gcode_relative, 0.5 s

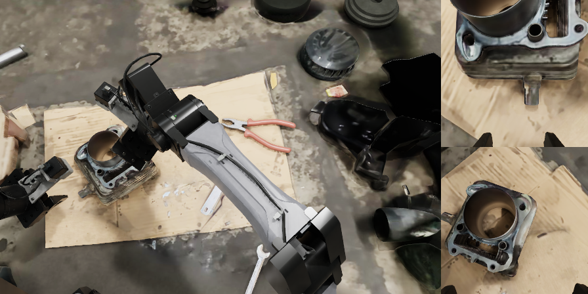R 351 185 195, 25 54 -80, 90 -43 -1, 92. L 242 361 108, 47 -28 -84, -72 -68 -17, 43. Camera 60 -12 821, 40 3 -91, 8 -100 0

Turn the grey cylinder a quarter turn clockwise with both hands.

T1 G91 G1 X6.7 Y31.4 Z-24.6 A0.3 B-0.3 C3.1 S92.0
T2 G91 G1 X4.2 Y-4.2 Z-15.5 A0.1 B-0.1 C0.0 S42.4
